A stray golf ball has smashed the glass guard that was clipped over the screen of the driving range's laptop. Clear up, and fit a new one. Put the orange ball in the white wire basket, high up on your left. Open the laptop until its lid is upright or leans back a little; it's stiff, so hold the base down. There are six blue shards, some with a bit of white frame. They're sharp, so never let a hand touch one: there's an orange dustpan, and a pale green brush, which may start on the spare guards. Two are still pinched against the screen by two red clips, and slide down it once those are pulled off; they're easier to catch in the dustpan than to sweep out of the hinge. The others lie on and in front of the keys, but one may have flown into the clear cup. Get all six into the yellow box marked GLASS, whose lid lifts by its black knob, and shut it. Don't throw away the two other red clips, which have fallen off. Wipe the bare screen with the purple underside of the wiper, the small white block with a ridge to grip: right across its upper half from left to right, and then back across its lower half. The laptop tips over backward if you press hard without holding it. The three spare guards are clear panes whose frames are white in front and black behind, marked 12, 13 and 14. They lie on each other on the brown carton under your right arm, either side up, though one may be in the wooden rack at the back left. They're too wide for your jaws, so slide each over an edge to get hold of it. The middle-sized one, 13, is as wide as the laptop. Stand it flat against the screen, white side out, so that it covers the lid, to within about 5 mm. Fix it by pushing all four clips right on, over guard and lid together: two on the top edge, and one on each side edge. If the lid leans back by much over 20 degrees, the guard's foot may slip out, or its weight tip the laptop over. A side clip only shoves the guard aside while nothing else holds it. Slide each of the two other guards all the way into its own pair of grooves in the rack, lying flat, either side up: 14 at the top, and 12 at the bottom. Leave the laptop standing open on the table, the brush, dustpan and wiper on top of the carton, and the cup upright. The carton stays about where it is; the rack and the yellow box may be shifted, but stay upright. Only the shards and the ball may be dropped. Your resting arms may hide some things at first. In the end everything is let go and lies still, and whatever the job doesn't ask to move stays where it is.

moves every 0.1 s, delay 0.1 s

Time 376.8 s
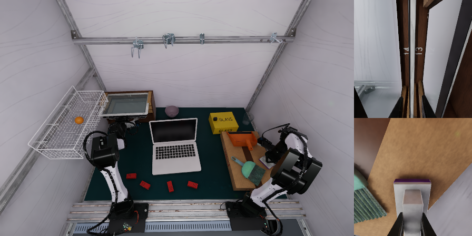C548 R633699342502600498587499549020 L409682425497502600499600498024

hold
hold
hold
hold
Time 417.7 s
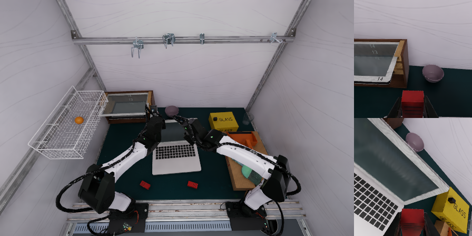C548 R517660373486561578576456548026 L468655397492520598600503507027

R499456544509529537490 L506498503504502497490
R499454544510528538490 L506494503505502497490
R498456543511525536490 L507493504504502497490
R496458543511522535490 L507493504504502497490
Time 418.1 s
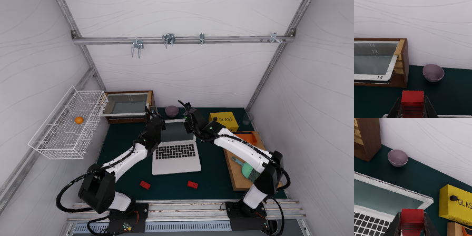C548 R517651385490553584595480523026 L468656396492520598600503507027

R494475538509516527490 L507493504504502497490
R493490533507511520490 L507493504504502497490
R494503526505507512490 L506493503504502498490
R495508523504504508490 L505493502503501498490
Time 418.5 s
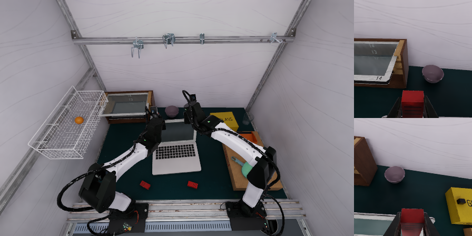C548 R516649395493549587599496510026 L468656397493519598600502507027

R494504516505503507490 L503495501
R494502509505502506490 L502497500
R493506505504501505490 L501498500
R495509504503501504490
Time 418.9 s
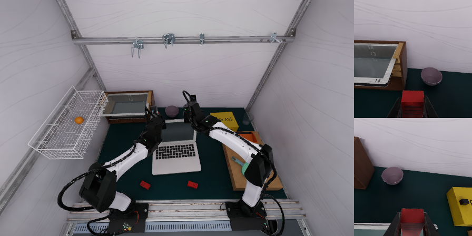C548 R517653397494549587600497508026 L468655397493517598600501507027

R496504504504501504490
R495497505505501505490
R495495504504501505490
R496495503504501504490
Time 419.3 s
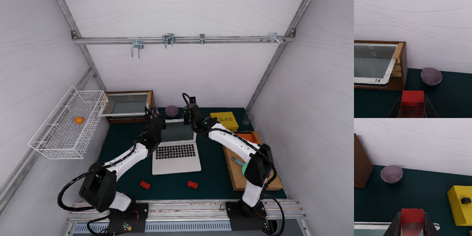C548 R517655398495549587600497508026 L468655397493517598600501507027

R496495503503501504490
R496495503503501504490
R497495503503501504490
R497495503503501504490
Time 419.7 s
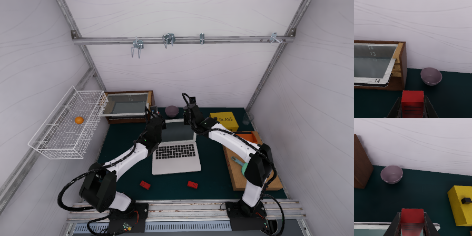C548 R517655398494549587600498508026 L469655397493517598600501507027

R497494503503500503490
R498495502502500502490
R498496501
hold
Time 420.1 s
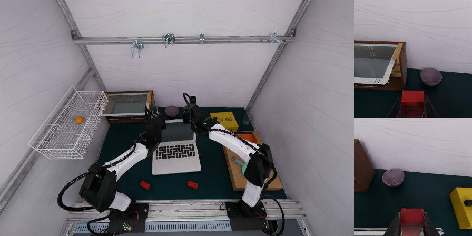C548 R516654399493546589600501507026 L469654397493517598600500507027

hold
hold
hold
R500502498
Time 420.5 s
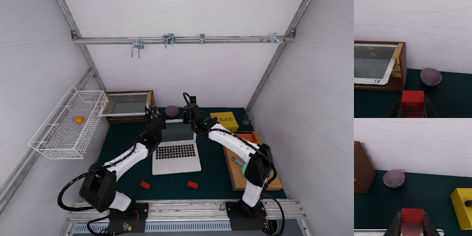C548 R516654399493546589600501507026 L469655397493517598600501507027

R500504497
R500504497
R500504497
R500503498
R500502498
R501501498
R501501498
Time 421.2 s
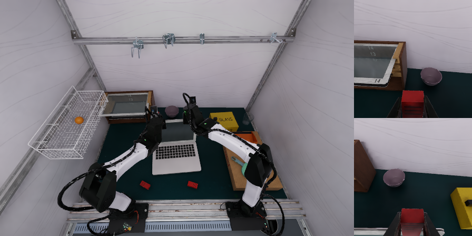C548 R515655398493546588600500508026 L469655397493517598600501507027

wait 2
R501498500
R501498500
R501498500
R501498500
R501498500
R501498500
R501498500
R501498500
R500498500
R500498500
R500498500
R500498500
R500498500
R500498500
R500498500
R500498500
R500498500
R500499500 L500501500
R500501500 L500503499
R500503499500500501490 L500505499
R500505499 L500507498
R500509499 L500509498
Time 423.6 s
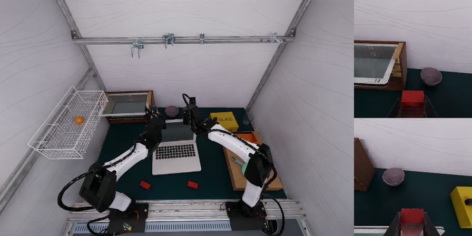C548 R516655398493547588600500508026 L469655397493517598600501507027

R499511499 L500510497501500500490
R499515498 L499513497
R500517497498499500490 L499515497
R499519496497499499490 L499517497499500500490
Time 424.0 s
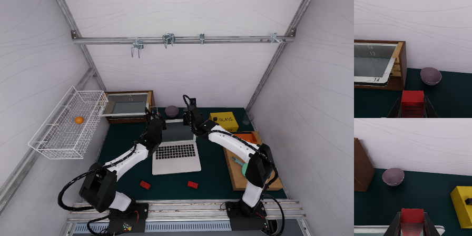C548 R516657398493546589600500507026 L469656397493516598600500507027

R499519495496499498490 L500518496
R499522495494499497490 L500520497497501501490
R499525494493498496490 L500521497496501502490
R499528494492498495490 L500524497495501503490
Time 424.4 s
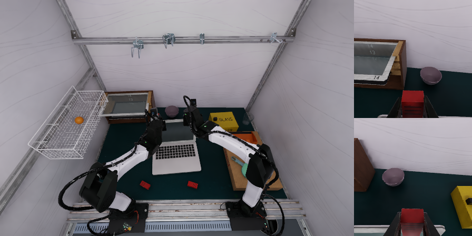C548 R516657398493545589600501507026 L469657397493516599600499507027

R499531493491498494490 L500528496494501504490
R500534492491498493490 L500531496492501505490
R500537492490498493490 L500533495491501505490
R500541491489497492490 L500535495490501506490
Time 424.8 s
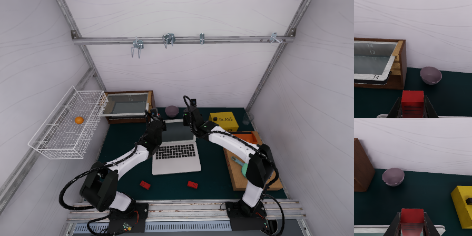C548 R516657398493545589600501507026 L469658397493516598600500507027

R500543490488497491490 L500536494490501506490
R500543490488497491490 L500534494490502506490
R500544490487497491490 L500537494489502506490
R500547490487497490490 L500540494488502507490
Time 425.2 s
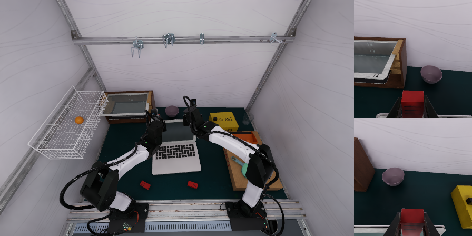C548 R516658398493545589600501507026 L469659397493516598600500507027

R500547490487497490490 L500541494488502507490
R500547490487497490490 L500544493487502507490
R500547490487497490490 L500546493486502508490
R500547490487497490490 L500541494488502507490
R500543491488497491490 L500539494488502507490
R499542491488497491490 L500538494488502507490
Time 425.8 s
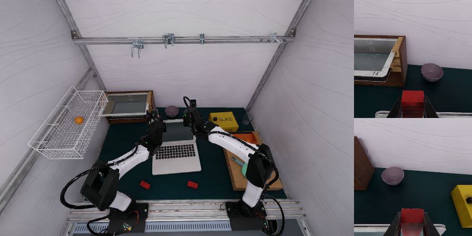C548 R516659398493546589600501507026 L469661397493518598600501507027

R499541491488497491490 L500539494488502507490
R500541491488497491490 L500538494489502507490
R499541491488497491490 L500539494488502507490
R500538491489498492490 L499538494489502507490
R501538491489498492490 L499536494489501507490
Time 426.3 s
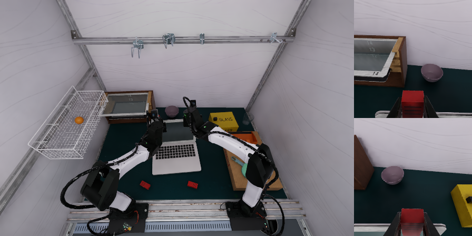C548 R516659398494546589600500507026 L469661396493517598600501507027

R500538491489498492490 L499536494488501507490
R500537491489498492490 L499536494488501507490
R501538491489498492490 L499536494488501507490
R500525495493499495490 L499523496492501505490
R500512498497500497490 L499510498496500502490
R500506500498501499490 L498505499498500501490
R500501500499501500490 L498500499500499500490
R499500500500500500490 L498499499
R499499500500500501490 L498497499501500500490
L499498498
R498500499 L500499498500501500490
R498500499499499500529 L500499498500501500527
R498500499499499500529 L500499498500501500528
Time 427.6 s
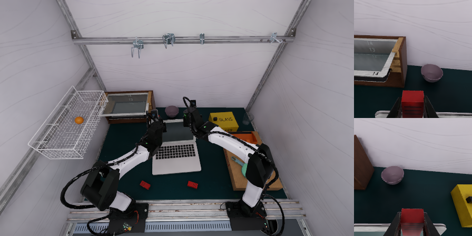C548 R516659398494546588600500507028 L469661396493517598600500507029

R499500499500500501524 L500499498500501500524
R498493503503501503500 L500493499
R498489505504501504500 L500490500503500498500
R498487506504501504500 L500490500504500498500
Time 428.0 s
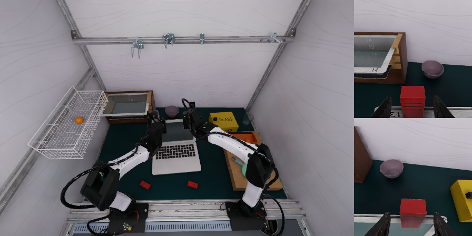C548 R516663396494550586600497509053 L469663396493520598600502506053

R498487505504501504500 L500490500504500498500
R498488505504501504500 L500490500504500498500
R499490504503501503500 L500490500503500498500
R502498501501501500500 L498499498500500500500
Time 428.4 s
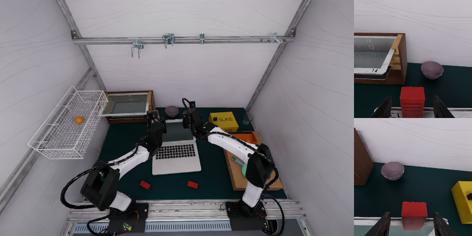C548 R516661397493548587600500508053 L469663396494519598600501506053

R504507497498501497500 L496508495497499501500
R507507492497501496500 L495509490497498502500
R508505486497502496500 L494508485497498502500
R507505474494498494500 L498506476495500505500
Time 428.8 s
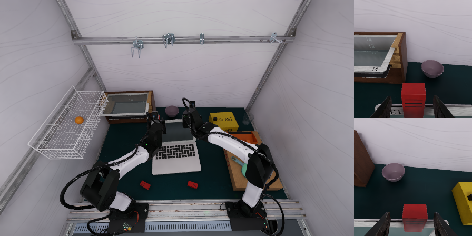C548 R516661396493548587600500508053 L469665394494520598600503506053

R505505463492495492500 L500506469494501508500
R509511448488489488500 L501511465490505514500
R512515439485485486500 L499519464486509520500
R515527432481480482500 L490527466482511527500
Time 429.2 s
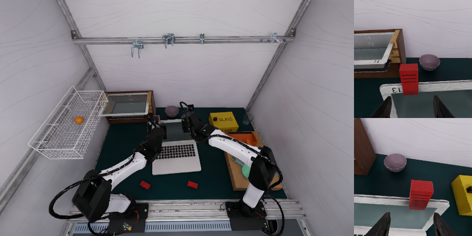C548 R516664385491556582599494515053 L470664384498524597600510500053

R516537430478477479500 L485532467480512532500
R516545428476474477500 L484535467478515534500
R517548427474473477500 L485537466477516535500
R517547426474472477500 L486536465477518534500
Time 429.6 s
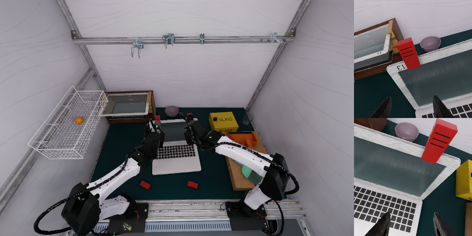C548 R518673366485573567591483539053 L467669375502538592592535483053

R518545425474472479500 L485534465477519534500
R518545424473471479495 L485533465477520533500
R519546423473471480495 L485531464478521532500
R519544424473471481500 L485529463478522530500
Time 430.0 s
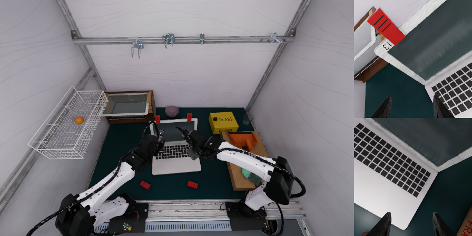C548 R520686347485588544574480565049 L464676366505555583573555459053

R520544423472471481500 L485527462478523529500
R520541425473472482500 L485526462477524527496
R520541426473473482500 L486525462477524526500
R519539434475476483500 L486523461477525525500
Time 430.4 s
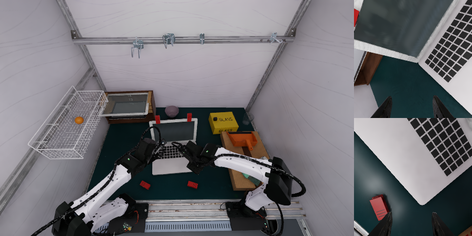C548 R522696329490597521551488585049 L461684356505572570546560435050

R518536442478478484500 L486522460477526523500
R516525458484484488500 L485525458476527522500
R514516469489489491500 L484527456474528521500
R514509479492493493500 L484527454473529519500
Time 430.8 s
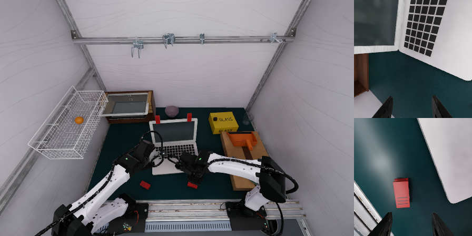C548 R522704318496600506536496593049 L457691346503585553515552416050

R515507484493496493500 L484528452472529517500
R516507486494497493500 L484528451471530514500
R516506487494497493500 L485529449470530513500
R516505487494497494500 L485530448469529510500
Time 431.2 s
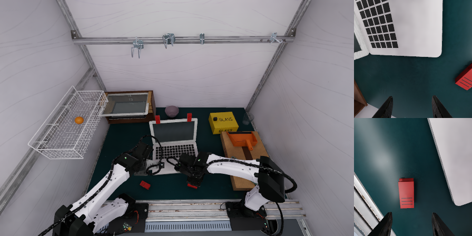C548 R522704317496600505534497594049 L454698336502594533485533407050

R516505487494497494500 L485531446468528508500
R515505489495498494500 L485527452471523505500
R512503492497498495500 L486522458474520503500
R507501495498499497500 L489514469481514502500
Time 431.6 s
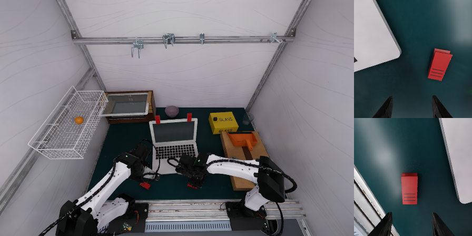C548 R525705314500600501532499595049 L450706327500599511463510408050

R503500498 L492509477486510501500
R501500499 L495505481489506500500
L496504482490504500500
L496503482490502501500
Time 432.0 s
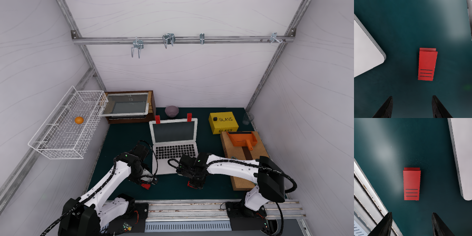C548 R526705314501600500532500595049 L449707325501600507456506410050

L496503482491501501500
L496503482491500501500
L496503484492500501500
L497502488493500501500
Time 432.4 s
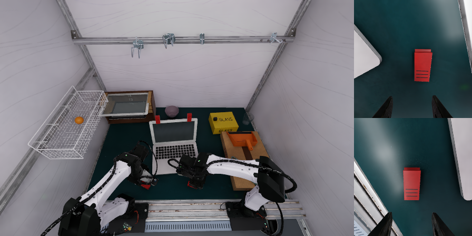C548 R526705314501600500532500595049 L449708323501600502455502411050

L498501492496500501500
L499500496
hold
hold
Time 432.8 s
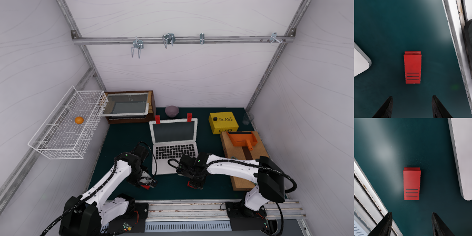C548 R526705314501600500532500595049 L448709320500600498455498411050

hold
hold
hold
hold
hold
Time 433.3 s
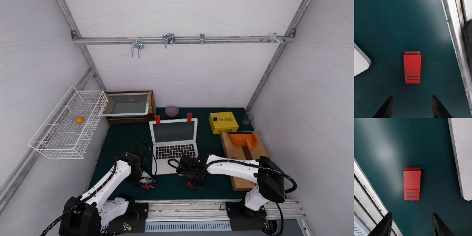C548 R526705314501600500532500595049 L448708320500600498455498411050

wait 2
R494506503502500503500 L503506509504499499500
R487511506503501506500 L506512516507498497500
R490519505502501505500 L506519513506498498500
R492520504502501504500 L504521510504498498500
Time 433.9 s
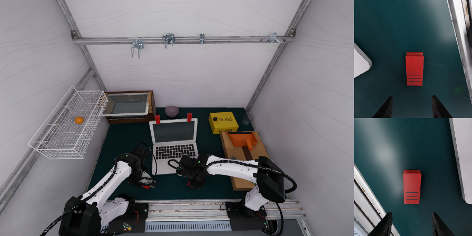C548 R525708314499600501532499595049 L449711322501600501455501410050

R496521502501501501500 L503520506
R497514502 L503514506
R497511502 L503511505501499499500
R499509501500501500500 L502509504
